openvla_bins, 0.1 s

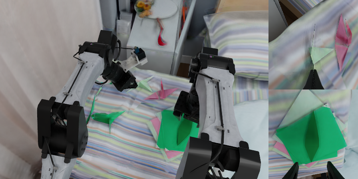R 164 93 685, 0 56 83, 91 35 -23, 53. L 0 -15 832, 59 36 72, 46 57 -67, 2. Camera 701, 0 -55 -83

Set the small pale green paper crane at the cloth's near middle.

128 128 128 128 128 128 144 121 127 125 128 128 128 2
